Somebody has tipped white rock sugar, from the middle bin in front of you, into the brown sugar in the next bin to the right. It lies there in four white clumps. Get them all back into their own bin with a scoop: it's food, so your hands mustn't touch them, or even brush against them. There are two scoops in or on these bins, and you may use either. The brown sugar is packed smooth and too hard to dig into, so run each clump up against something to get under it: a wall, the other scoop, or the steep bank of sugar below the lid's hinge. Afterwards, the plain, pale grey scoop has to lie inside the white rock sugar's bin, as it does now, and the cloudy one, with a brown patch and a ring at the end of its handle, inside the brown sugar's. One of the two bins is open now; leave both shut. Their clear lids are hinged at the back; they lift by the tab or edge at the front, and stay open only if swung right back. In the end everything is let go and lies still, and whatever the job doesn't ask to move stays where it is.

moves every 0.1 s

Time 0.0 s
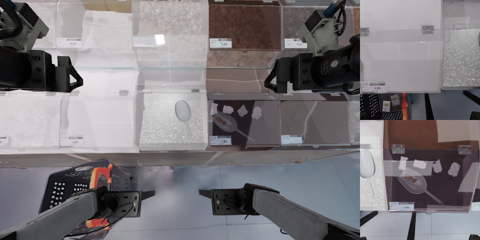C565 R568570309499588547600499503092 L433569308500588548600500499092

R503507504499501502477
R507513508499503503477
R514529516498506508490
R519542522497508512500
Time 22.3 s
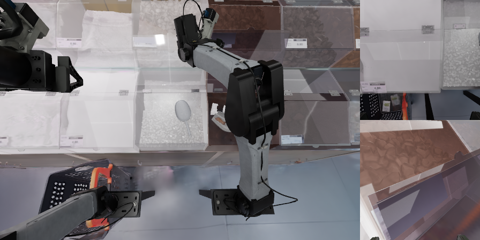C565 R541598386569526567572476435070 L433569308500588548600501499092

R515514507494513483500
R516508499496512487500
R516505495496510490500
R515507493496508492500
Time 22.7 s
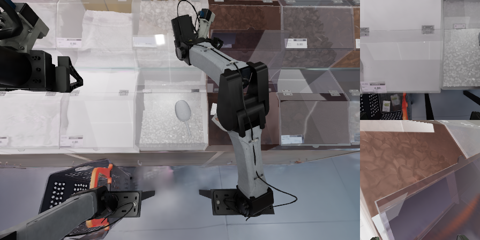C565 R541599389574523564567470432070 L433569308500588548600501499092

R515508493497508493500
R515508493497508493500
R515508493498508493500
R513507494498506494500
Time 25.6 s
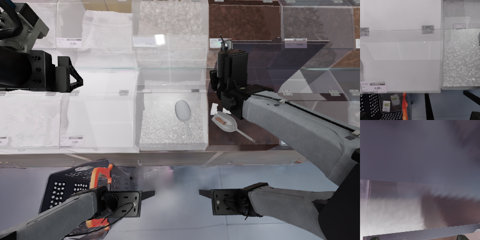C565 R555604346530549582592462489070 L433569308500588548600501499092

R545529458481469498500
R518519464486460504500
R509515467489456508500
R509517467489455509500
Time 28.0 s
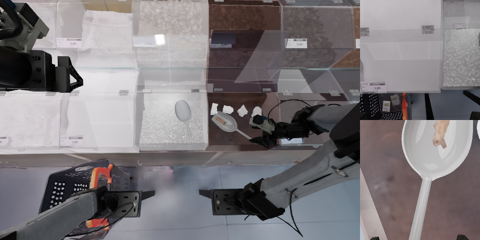C565 R589656307447582522539500592070 L433569308500588548600501499092

R498497503
R498498502
hold
hold
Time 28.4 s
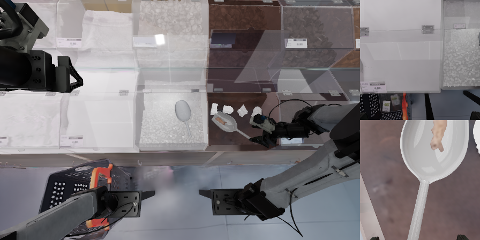C565 R588655308446581524539499592070 L433569308500588548600501499092

hold
hold
hold
R497505501499501499460
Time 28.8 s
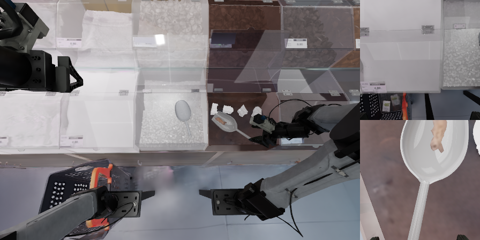C565 R588655308446581524539499592059 L433569308500588548600501499092

R493510503498501498460
R488518505498501499480
R480524502495501500500
R476526498494501502500
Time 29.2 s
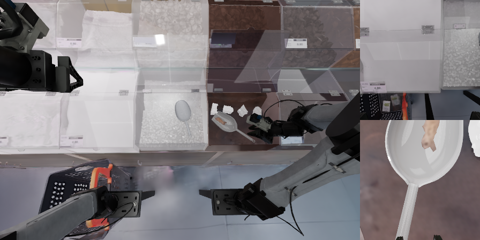C565 R587660312448582526539496592029 L433569308500588548600501499092

R477524496494502502500
R481520496495502502500
R483516495495502502500
R487511494496502501500
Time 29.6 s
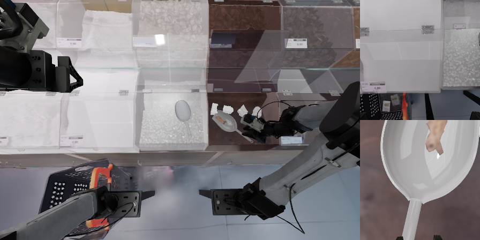C565 R584664313447581525540498591029 L433569308500588548600501499092

R489510491495501501500
R490510489495500501500
R490510489495500500500
R490510489495500500500
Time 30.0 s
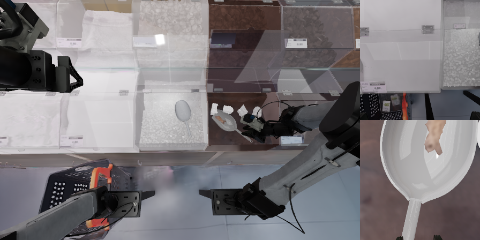C565 R583664314447581527542497591029 L433569308500588548600501499092

R491510489495500500500
R492510488494499499500
R493510488494499499500
R493510488494499499500
R500500492494499499509
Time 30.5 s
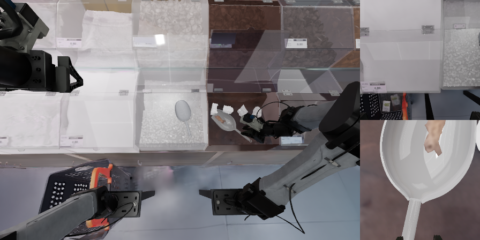C565 R583664314447580527542497591029 L433569308500588548600501499092

R507489496495500499509
R507489495497500498505
R508489500502500496500
R502495502503500496500
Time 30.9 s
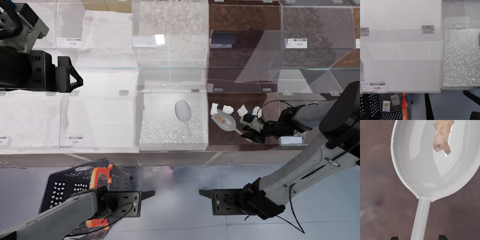C565 R582664311445581522542503591037 L433569308500588548600501499092

R499499504503500496500
R497503505502500497500
R495505505
R491507501
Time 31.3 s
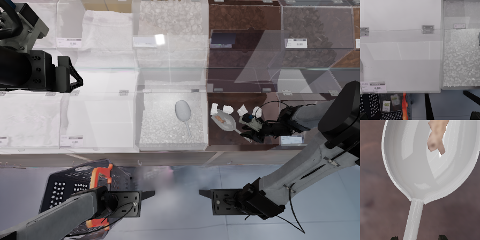C565 R582665314447581525542499591037 L433569308500588548600501499092

R488509496497500500500
R489507493496500501500
R494504495
R497502497
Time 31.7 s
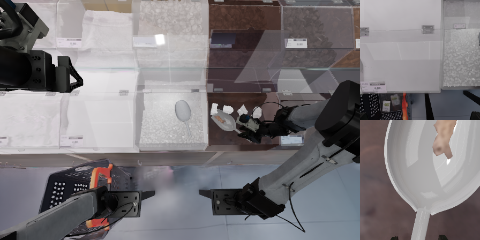C565 R580667313447581523541501591037 L433569308500588548600501499092

R498502497
R498501497
R498501497
R498501498
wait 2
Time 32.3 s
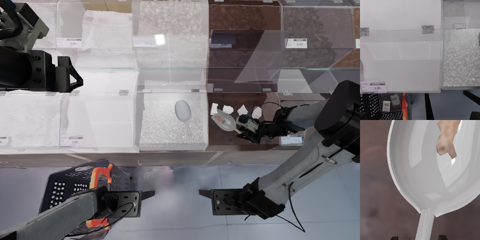C565 R579667312447582522541502591037 L433569308500588548600501499092

hold
hold
hold
R500499500501500500462
R500499500501500500462
